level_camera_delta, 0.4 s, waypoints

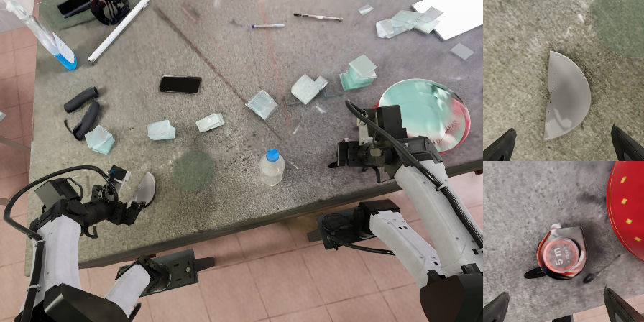R 269 689 258, 1 93 36, 100 -1 -3, 92. L -398 704 144, 17 88 44, 92 1 -39, 92. Camera 776, -8 94 34, 100 9 0

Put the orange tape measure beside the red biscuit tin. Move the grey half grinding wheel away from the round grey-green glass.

R501505502502502500500 L508509503502504497500
